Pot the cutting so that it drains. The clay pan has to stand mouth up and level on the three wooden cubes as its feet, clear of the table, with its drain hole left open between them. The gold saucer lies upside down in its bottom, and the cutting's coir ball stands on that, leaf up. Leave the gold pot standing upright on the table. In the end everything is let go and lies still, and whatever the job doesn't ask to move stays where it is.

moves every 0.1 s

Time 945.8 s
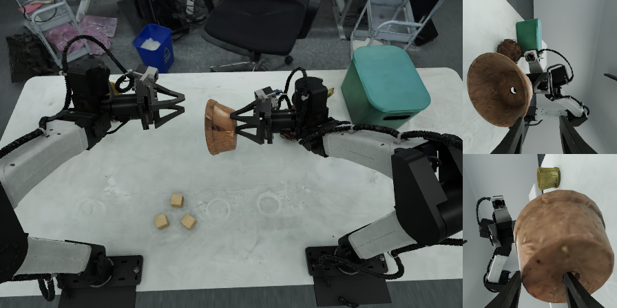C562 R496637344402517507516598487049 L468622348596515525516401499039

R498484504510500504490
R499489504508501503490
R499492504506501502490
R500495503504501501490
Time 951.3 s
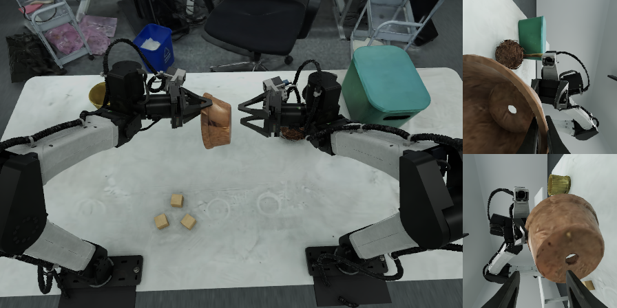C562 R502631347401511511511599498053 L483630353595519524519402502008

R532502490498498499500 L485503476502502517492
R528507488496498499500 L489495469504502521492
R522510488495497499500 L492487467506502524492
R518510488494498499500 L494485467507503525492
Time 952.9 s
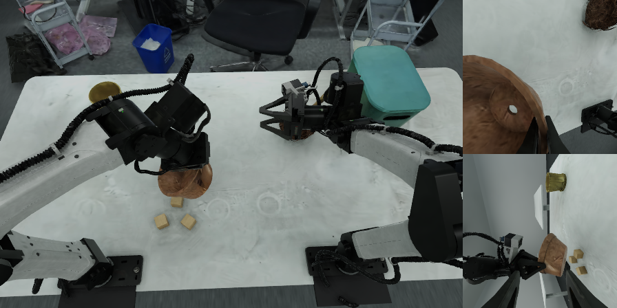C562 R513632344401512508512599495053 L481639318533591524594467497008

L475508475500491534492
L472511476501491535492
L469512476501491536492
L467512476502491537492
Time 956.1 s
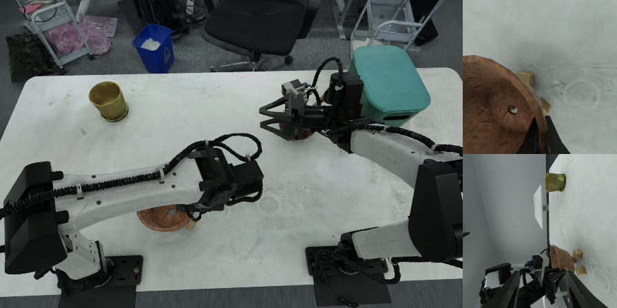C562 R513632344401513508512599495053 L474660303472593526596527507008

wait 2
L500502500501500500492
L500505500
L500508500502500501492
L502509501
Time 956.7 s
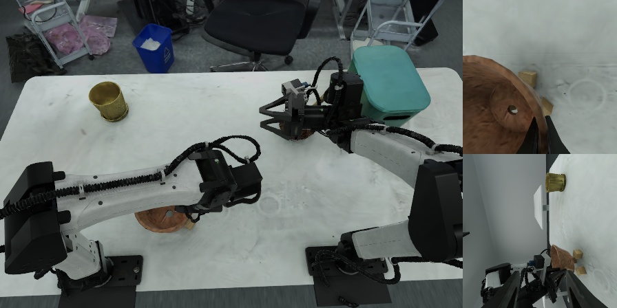C562 R513632344401513508512599495053 L472661302470592525595529507008

L505509502503500500492
L507510503503500499492
L508512504503500498492
L508513504503500498492
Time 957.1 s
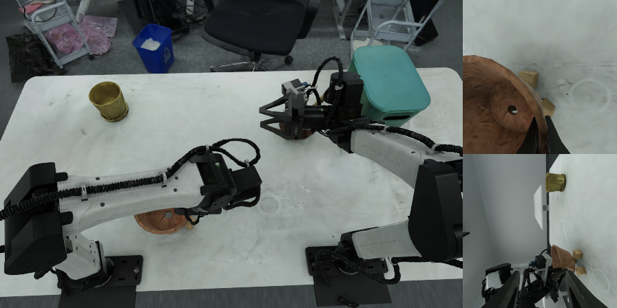C562 R513632344401513508512599495053 L472663302470592526595530507008

L508511504503500498492
L508508504503500498492
L508507504502500498492
L508507504
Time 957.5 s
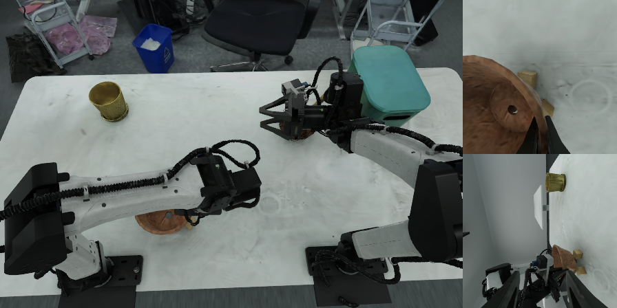C562 R513632344401513508512599495053 L472664302470592526595529507008

L507507504
L507506503
L505503502
L503501501
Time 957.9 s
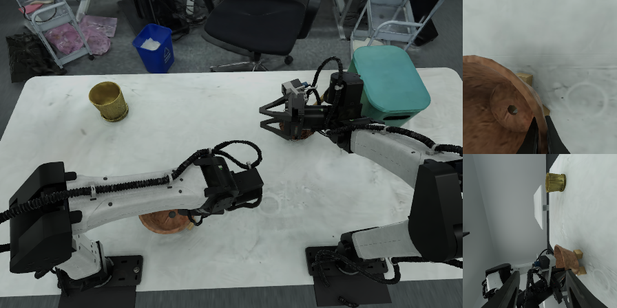C562 R513632344401513508512599495053 L474665302471592527596528507008

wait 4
L500501500
L500503500
L500502500500500500522
L500502500500500500522
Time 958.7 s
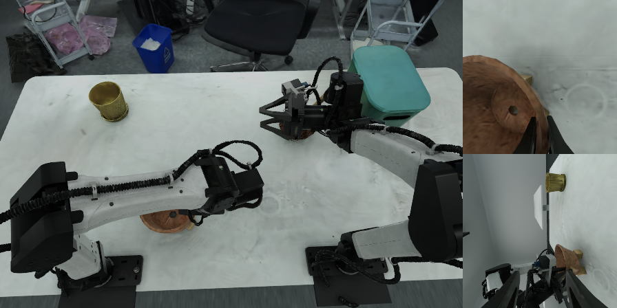C562 R513632344401513508512599495053 L474665303470591529596529507020

L500502499500500500516
L501503497
L501503496
L501504496497499498500
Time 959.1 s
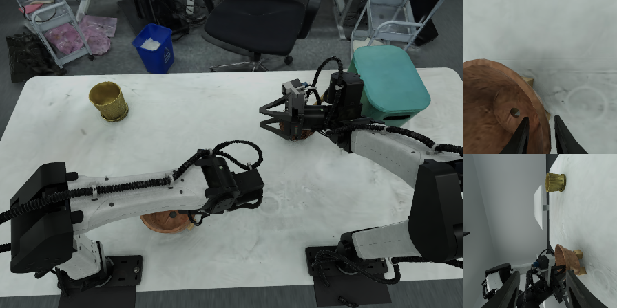C562 R513632344401513508512599495053 L473665304470590530595529507028

L506488492497499499500
L511473487497499498500
L510456494497499497505
L506448502497498496505
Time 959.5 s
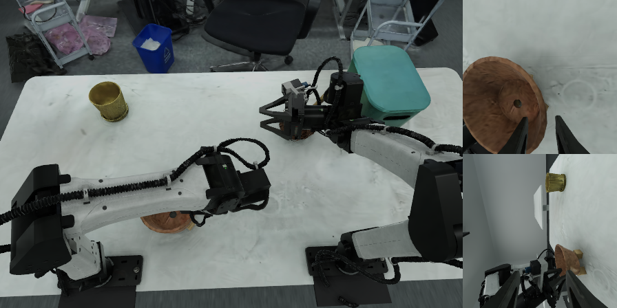C562 R513632344401513508512599495053 L476657303471590532596528506032

L489463514497497497500
L476479524496498497500
L469489531496499497500
L477491523497501496500
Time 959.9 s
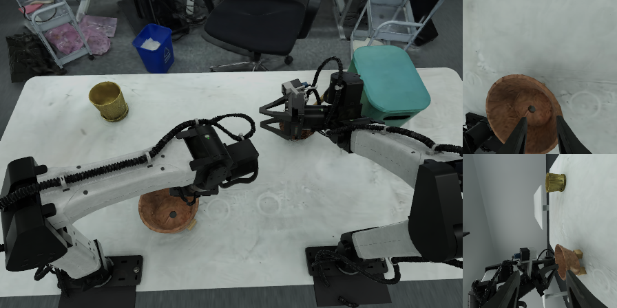C562 R513632344401513508512599495053 L468651310469591528595529511033

L483493524498503494500
L486496528499504492500
L483497535500504491500
L489496530501503490500
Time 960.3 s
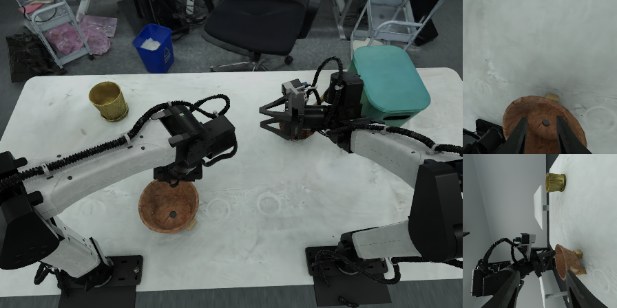C562 R513632344401513508512599495053 L459651318468591524595530511033

L492495531502504490500
L492496533502505489500
L487497539502504489500
L491496532502503489500
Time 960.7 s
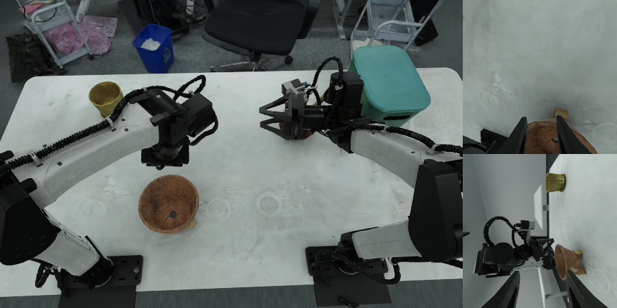C562 R513632344401513508512599495053 L452652327469592523595529512033

L493495532503504489500
L494495534503505488500
L490495540504505488500
L493494536504504489500
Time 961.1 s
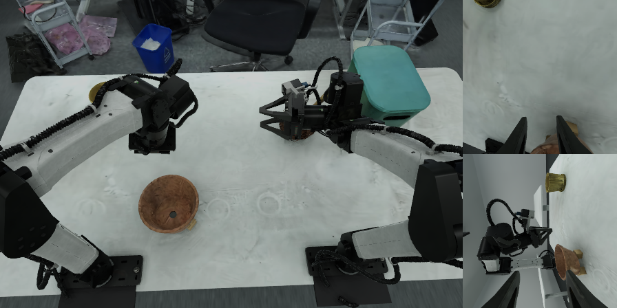C562 R513632344401513508512599495053 L444652335472593522596526512033

L496494539505504489500
L497494543505505489500
L493495550505504488500
L496495545506504489500
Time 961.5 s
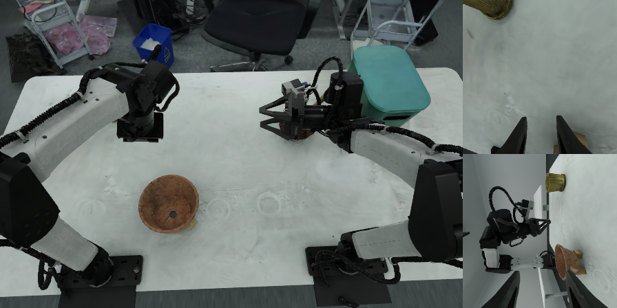C562 R513632344401513508512599495053 L436653343474594520596524512033

L497495545506504489500
L496494548506505489500
L491493554506504489500
L493494546507504490500
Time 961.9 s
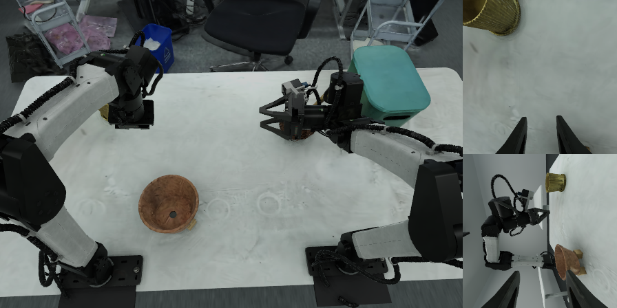C562 R513632344401513508512599495053 L430653352477596519597521512033

L493494546507504490500
L493494547507505490500
L489493554507504490500
L490494545507503491500
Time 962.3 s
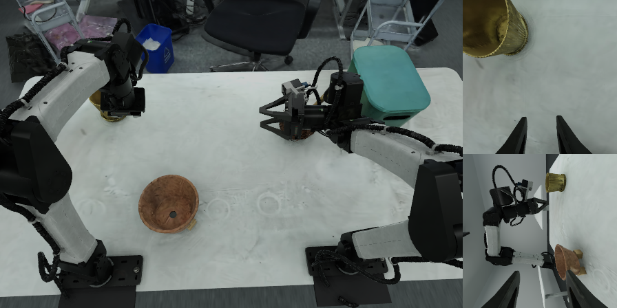C562 R513632344401513508512599495053 L423654362480596519598518513033

L491494544507504491500
L491494544506505491500
L489493547507504491500
L488495542506503491500
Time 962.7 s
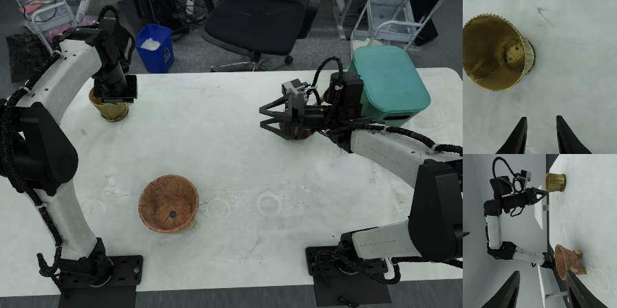C562 R513632344401513508512599495053 L417654373483596522598514513033

L491496533504504492500
L495495529504504492500
L497495526504504493500
L498495523504503493500
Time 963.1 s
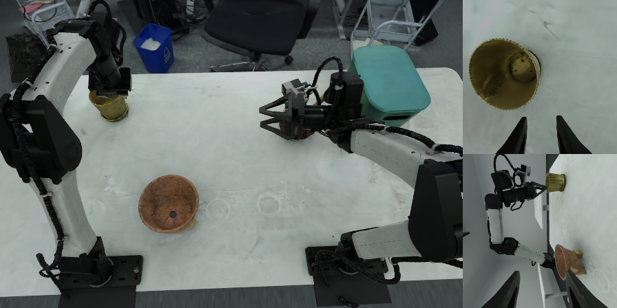C562 R513632344401513509512599495053 L413654378485597521598512513033

L499496521504503494500
L499496520505503494500
L499496520505503494500
L499496520505503493500
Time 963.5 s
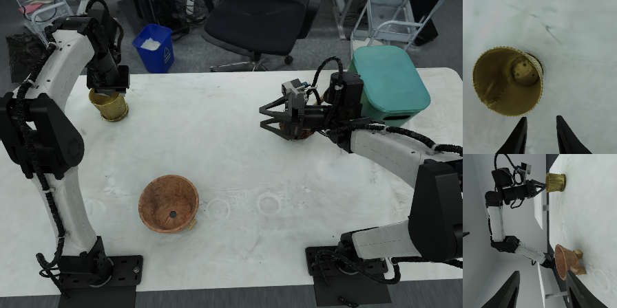C562 R513632344401513509512599495053 L412654381486597521599512512033

L498495522505502493500
L500496519505502494500
L502496516505502494500
L504496513505503494500
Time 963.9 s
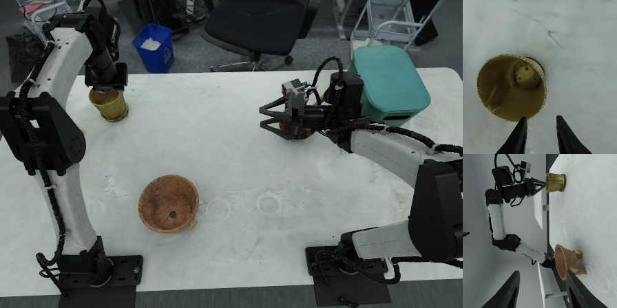C562 R513632344401513509512599495053 L411654382486597521599511512033

L504496513505503494500
L504496514505503494500
L504495514506502494500
L503496513505502495500
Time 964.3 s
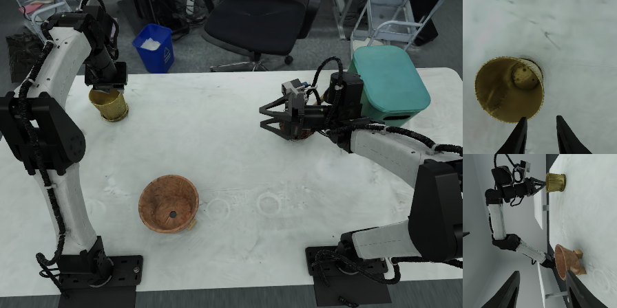C562 R513632344401513509512599495053 L411654383489597521599508511033

L502497510504501497500
L502497509504501498500
L502498507503500499500
L501499505
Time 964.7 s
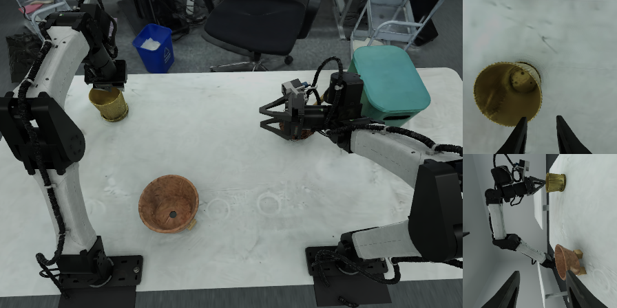C562 R513632344401513509512599495053 L411653384492597524599506510033

L499499504
L499500502
hold
hold
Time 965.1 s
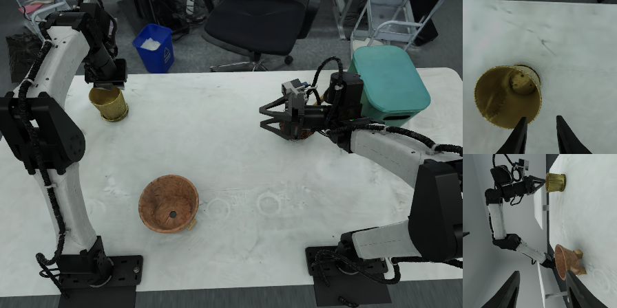C562 R513632344401513509512599495053 L411653385492596525599506511033

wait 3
L497509506500500501500
L495516511501499501500
L494519513
L495520509
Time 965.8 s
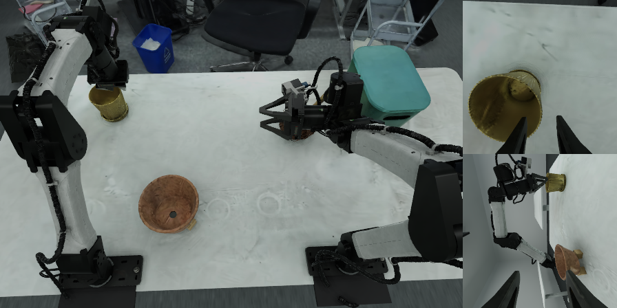C562 R513632344401513509512599495053 L411657388492596526599506511033

L496518505
L498516502
L498516500
L498513499
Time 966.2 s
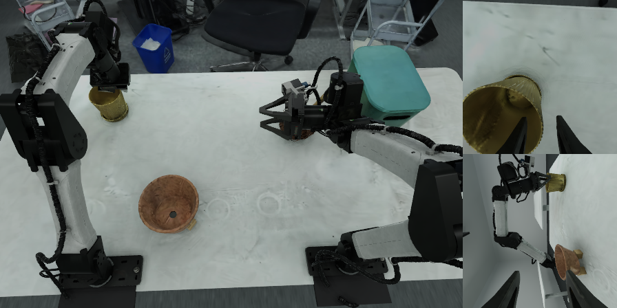C562 R513632344401513509512599495053 L410661390491596527599506512033

L498513498
L498513497
L498513497
L498511497
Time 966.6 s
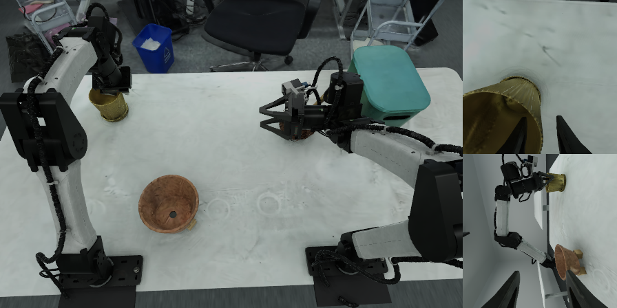C562 R513632344401513509512599495053 L410664390492596527599506512033

L498508497
L498505497
L498504496
L498503496
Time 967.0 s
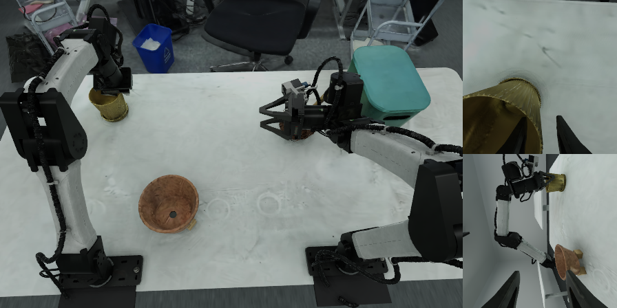C562 R513632344401513509512599495053 L410665390491596527599506512033

L498503495
L498503495
L498501496
L499498498
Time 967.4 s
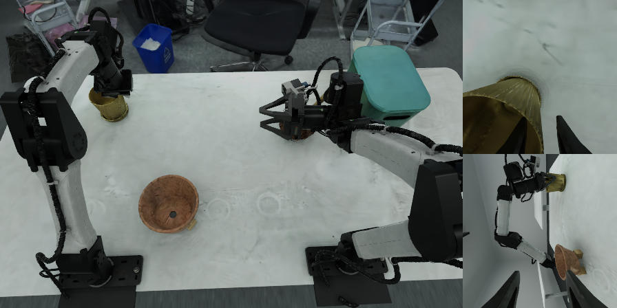C562 R513632344401513509512599495053 L410666389491596526599506512033

L499497499
L499497499
L499496499
L499495500
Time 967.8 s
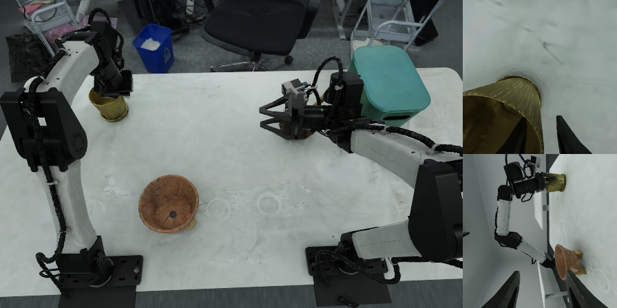C562 R513632344401513509512599495053 L410667389491596525599506512033

L499495500
L499496500
L499496500
L499496500
L499496500
L499496500
L499496500
L499496500
L500497500
L500498500
hold
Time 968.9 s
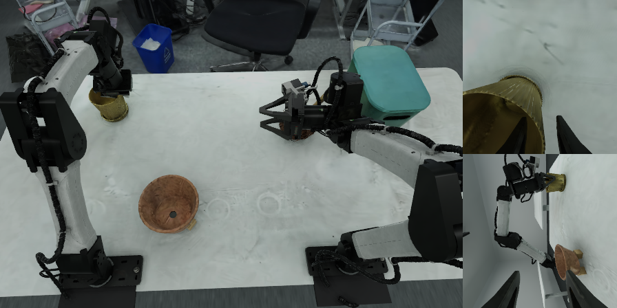C562 R513632344401513509512599495053 L410666389491596526599506512033

hold
hold
hold
L500500500500500500466
L500500500500500500466
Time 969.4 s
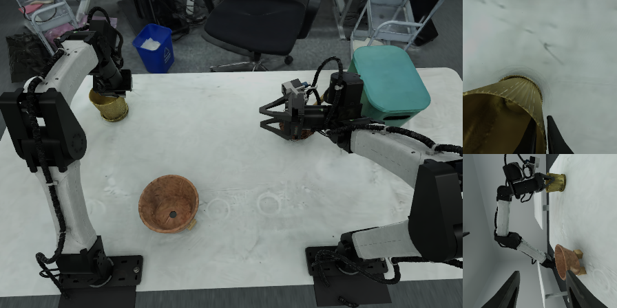C562 R513632344401513509512599495053 L410666389491596526599506512010

L500500500500500500488
L501501500500500500493
L501501501500500500493
L501501501500500500493
L501485501
L501469501
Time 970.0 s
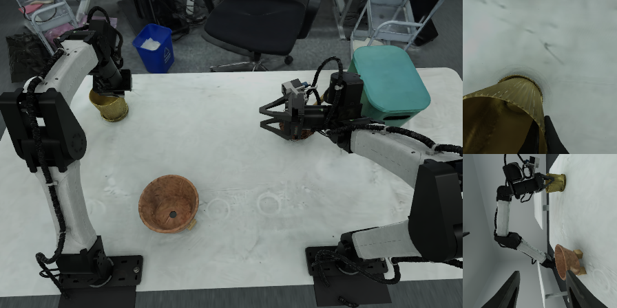C562 R513632344401513509512599495053 L410664389491596526599507512007

L495451501502499500493
L490443499504497500493
L475470490498494500493
L463494482492491499493
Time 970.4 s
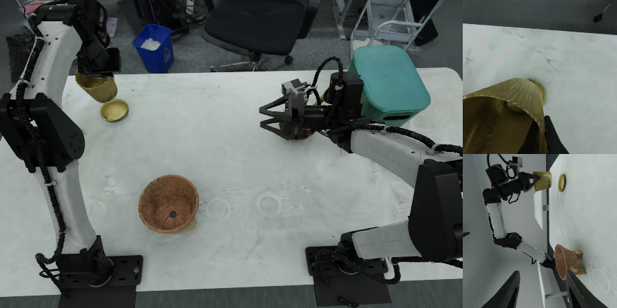C562 R513632344401513509512599495053 L406648391489594534599506515007

L456508481490490499493
L455513484492489499493
L459517488494490499493
L463521490495491499493
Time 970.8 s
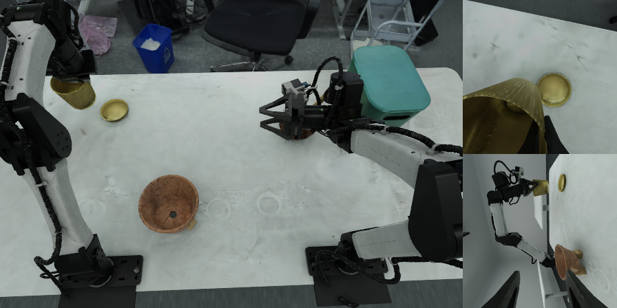C562 R513632344401513509512599495053 L390648386486595528596506527007

L469530491496492499493
L473531495498494499493
L479525499500495500493
L487515505504497500493
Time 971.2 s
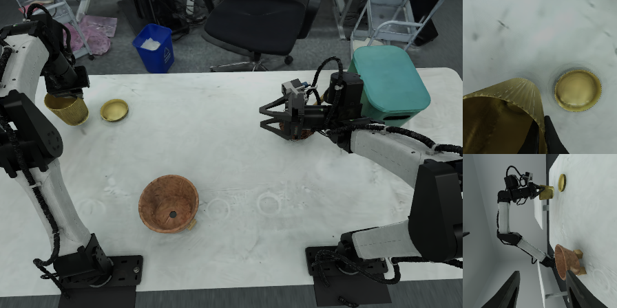C562 R513632344401513509512599495053 L382659381486597520594507534007

L493510508505499501493
L498510507504500501493
L499506507504500501493
L499502507504500501493
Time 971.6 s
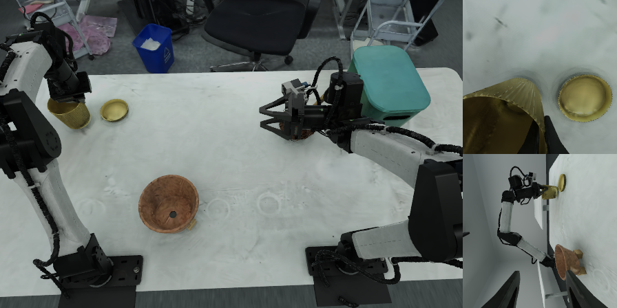C562 R513632344401513509512599495053 L381665382486597520594507534007

L499501506504500501493
L499501505504500500493
L499502504503500500493
L499503504
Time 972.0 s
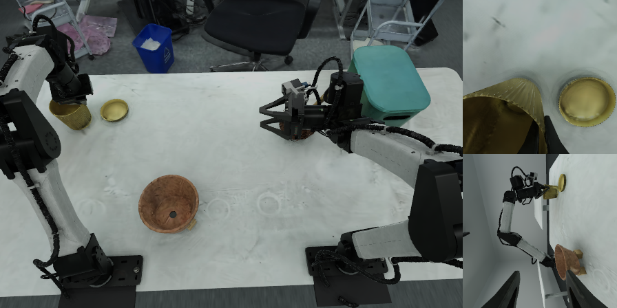C562 R513632344401513509512599495053 L381666382485597521594507534007

L499501504
L500501504
L500501504
L500501503
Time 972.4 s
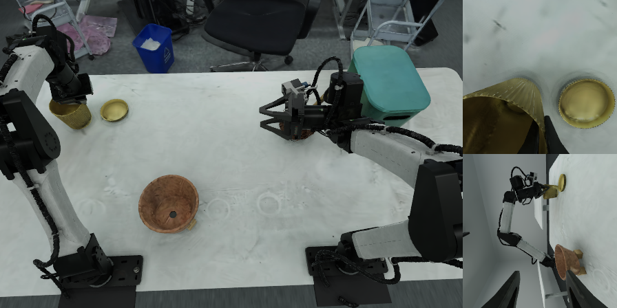C562 R513632344401513509512599495053 L381666383485596523594507534007

L500501502
L500501502
L500501502
L500501502
L500501502
L500501502
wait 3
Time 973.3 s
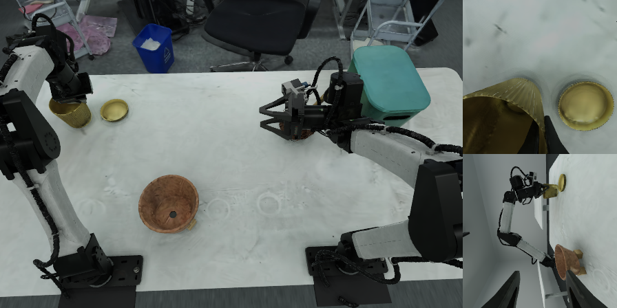C562 R513632344401513509512599495053 L380666384484596524594506535007

L501502499
L501502498
L501502498
L501502498
L501502498
L502502498
L502502498
L502502498
L501502498
L501502498
L501502498
L501502498
L501502498499500500523
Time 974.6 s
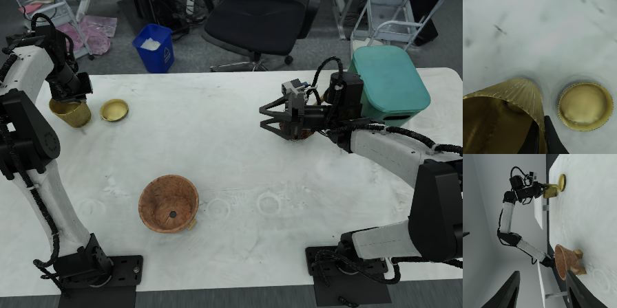C562 R513632344401513509512599495053 L380666384485596525594506535009

L501501498499500500523
L501501498499500500517
hold
hold
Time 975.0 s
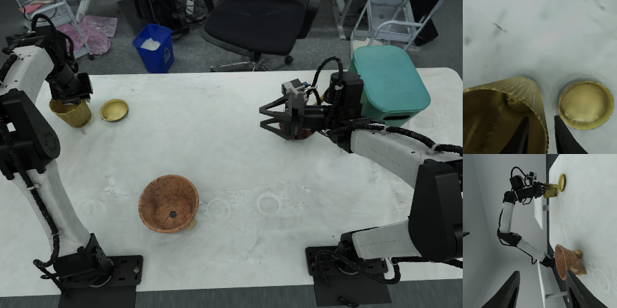C562 R513632344401513509512599495053 L380666383485596524594506534028

hold
L501485497
L503469494
L514459494500502500500
L525451497502505501500
L533469500502507500500
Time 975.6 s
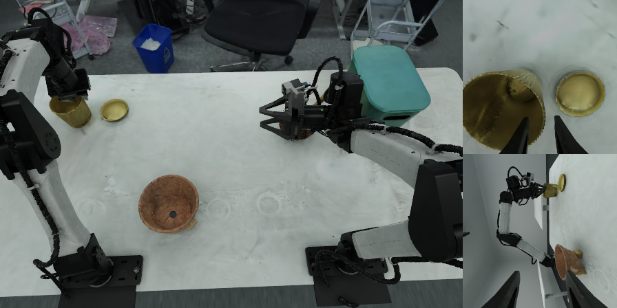C562 R513632344401513509512599495053 L383660381486597521594506533028

L541487502501509500500
L542501506501509500500
L528502504501506500500
L525506506501506500500
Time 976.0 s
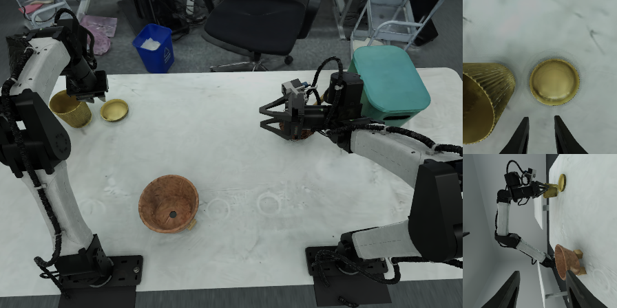C562 R513632344401513509512599495053 L396662381489598518597507523028

L524508510503505500500
L525513511503506500500
L525514511503505500500
L523512513503505500500
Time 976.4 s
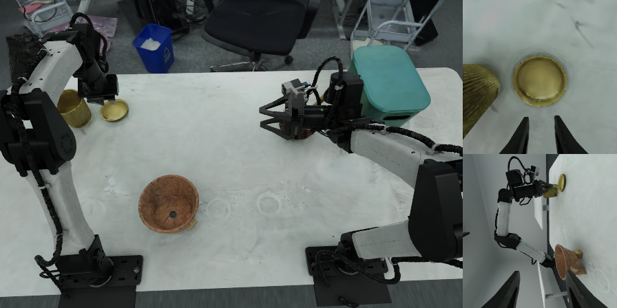C562 R513632344401513509512599495053 L402665381490598518598507517028

L518511513503504500500
L514512512503503500500
L511513510
L511515509501502499500
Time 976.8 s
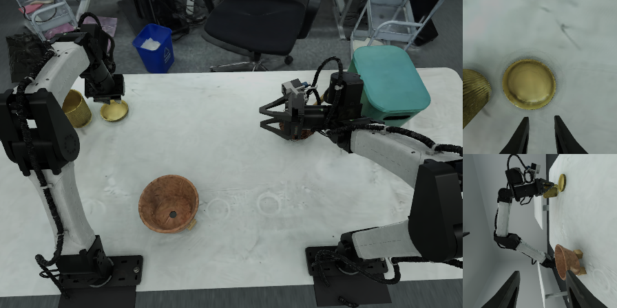C562 R513632344401513509512599495053 L405666383490598520599507515028

L511515509
L512516509500502499500
L513517509500503500500
L512516509
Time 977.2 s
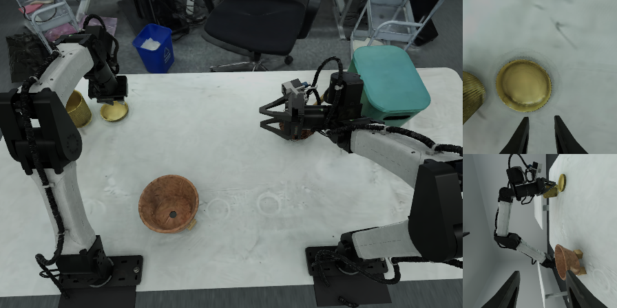C562 R513632344401513509512599495053 L407668383491598519599507513028

L509512509
L506510509
L504509509
L504509508
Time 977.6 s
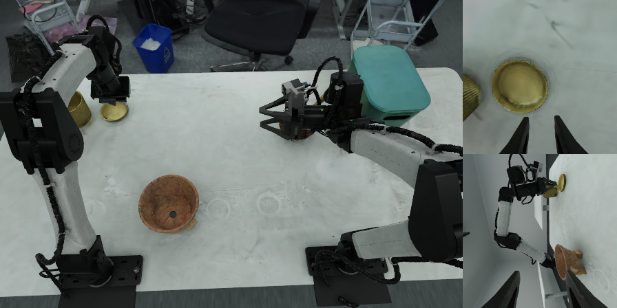C562 R513632344401513509512599495053 L408669383491598519599507512028

L504509508
L504508507
L504504505
L502501504
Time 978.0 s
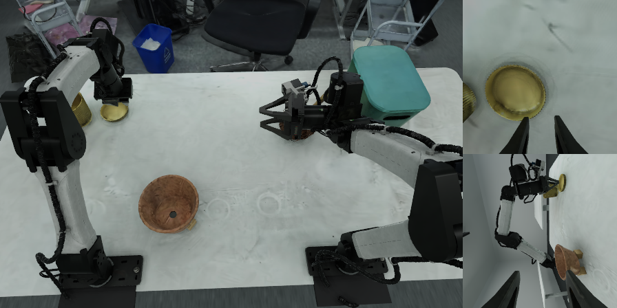C562 R513632344401513509512599495053 L409671385491598519599507512028

L501499502
L500498501
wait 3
L499507504
L499514507
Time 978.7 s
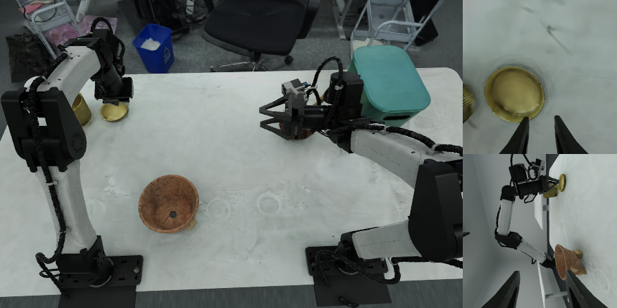C562 R513632344401513509512599495053 L409672385491598520599507512028

L499517508
L499517507
L499513505
L498510504501499499500
